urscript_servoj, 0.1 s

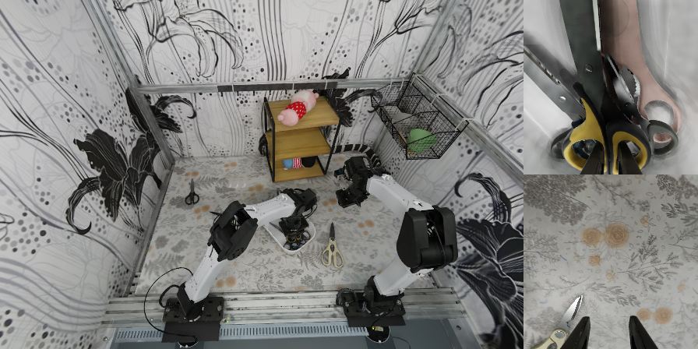R joints 4 95 71 -52 1 -11, 349 -282 117, 25 -1 -97, 26 -96 8, 37. L joints -53 130 103 -60 11 -73, 244 -69 39, -9 -14 -99, 33 -94 10, 11. Camera -128 55 874, 65 0 -76, -2 -100 -3
servoj([0.0771, 1.6578, 1.2455, -0.9162, 0.0253, -0.1929]) # right
rq_move(149) # right
servoj([-0.9295, 2.2634, 1.7970, -1.0472, 0.1881, -1.2687]) # left
rq_move(225) # left

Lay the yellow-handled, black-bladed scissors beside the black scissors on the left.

rq_move(152) # right
servoj([-0.9481, 2.2161, 1.9208, -1.1909, 0.1333, -1.2843]) # left
rq_move(255) # left
